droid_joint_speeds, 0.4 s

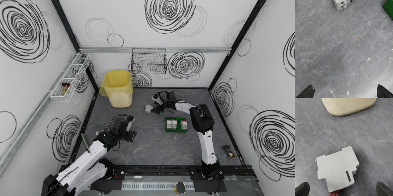R joints 22 132 92 -8 -40 -27, 477 6 55, 24 79 -57, 93 -36 -11, 86. L joints -30 50 36 -37 -1 -2, 221 176 135, 55 -32 -77, -49 -87 1, 81. Camera -130 64 888, 65 0 -76, 0 -100 0

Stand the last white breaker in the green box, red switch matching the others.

[-0.09, 0.31, 0.20, 0.18, -0.51, -0.38, 0.08, 0.00, 0.00, 0.00, 0.00, 0.00, 0.00, 0.14]
